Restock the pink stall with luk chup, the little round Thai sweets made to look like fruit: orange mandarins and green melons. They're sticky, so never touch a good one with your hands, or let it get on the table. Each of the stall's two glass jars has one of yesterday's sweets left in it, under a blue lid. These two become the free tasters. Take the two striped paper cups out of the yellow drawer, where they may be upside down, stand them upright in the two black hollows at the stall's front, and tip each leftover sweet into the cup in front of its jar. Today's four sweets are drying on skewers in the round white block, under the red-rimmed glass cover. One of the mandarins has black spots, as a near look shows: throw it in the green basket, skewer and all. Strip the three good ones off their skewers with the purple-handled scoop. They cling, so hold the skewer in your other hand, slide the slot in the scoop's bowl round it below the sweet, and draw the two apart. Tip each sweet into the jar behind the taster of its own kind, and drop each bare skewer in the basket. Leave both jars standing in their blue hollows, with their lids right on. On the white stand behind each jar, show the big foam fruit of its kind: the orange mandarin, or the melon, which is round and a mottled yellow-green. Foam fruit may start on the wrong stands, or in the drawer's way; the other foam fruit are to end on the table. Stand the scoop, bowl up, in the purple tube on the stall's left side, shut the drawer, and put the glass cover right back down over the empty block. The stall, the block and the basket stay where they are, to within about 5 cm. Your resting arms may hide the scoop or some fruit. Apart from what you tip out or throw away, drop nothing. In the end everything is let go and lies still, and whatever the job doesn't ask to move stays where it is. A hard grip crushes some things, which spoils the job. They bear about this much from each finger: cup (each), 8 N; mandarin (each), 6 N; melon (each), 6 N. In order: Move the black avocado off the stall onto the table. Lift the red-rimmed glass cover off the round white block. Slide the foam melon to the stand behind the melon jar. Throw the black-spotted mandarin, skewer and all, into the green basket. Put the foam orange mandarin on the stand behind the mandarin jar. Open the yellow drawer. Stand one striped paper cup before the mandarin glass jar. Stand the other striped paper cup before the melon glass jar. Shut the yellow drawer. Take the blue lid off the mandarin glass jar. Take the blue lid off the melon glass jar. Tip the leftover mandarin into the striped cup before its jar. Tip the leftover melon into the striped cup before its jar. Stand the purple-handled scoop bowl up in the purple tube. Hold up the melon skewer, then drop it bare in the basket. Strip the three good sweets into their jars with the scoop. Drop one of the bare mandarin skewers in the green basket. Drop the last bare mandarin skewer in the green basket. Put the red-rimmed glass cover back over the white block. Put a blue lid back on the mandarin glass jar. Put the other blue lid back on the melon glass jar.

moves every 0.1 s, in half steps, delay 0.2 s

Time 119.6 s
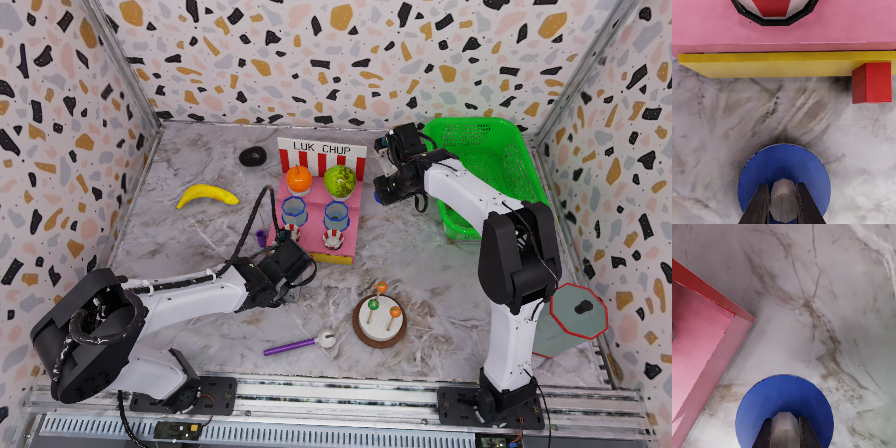C558 R535692391484589543593499537014 L474706338506590543599500486016

R509540507504498500500
R508548501
R510548499
R510538497
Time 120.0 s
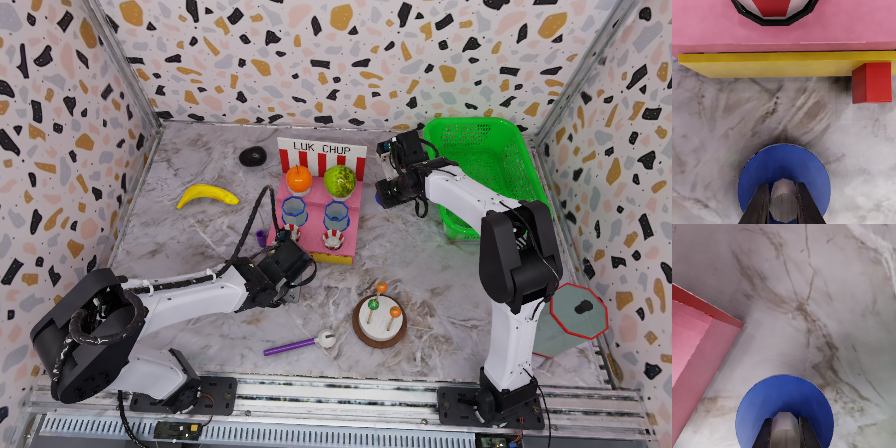C558 R536695393484587546593499536014 L474706338506590543599500486016

R510530497500498498500
R508526497
R508530495498498498500
R509534491496498496500
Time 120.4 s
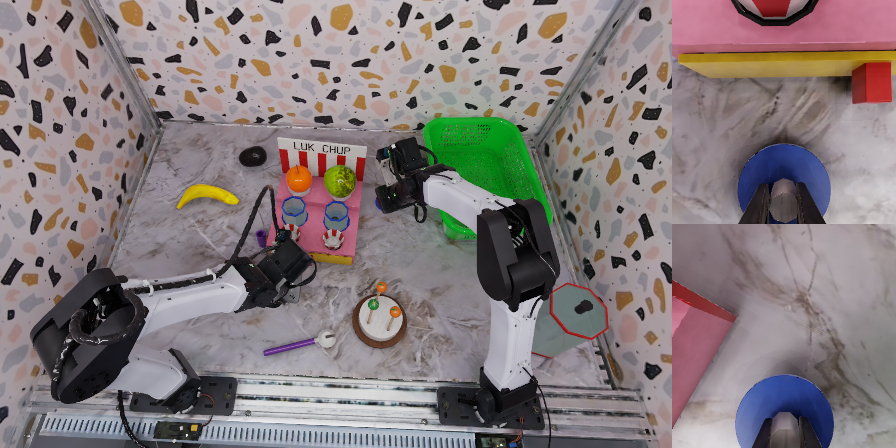C558 R536700392484588545593499536015 L474706338506590543599500486016

R511536489494498496500
R511532489496498496500
R509524491
R510520493
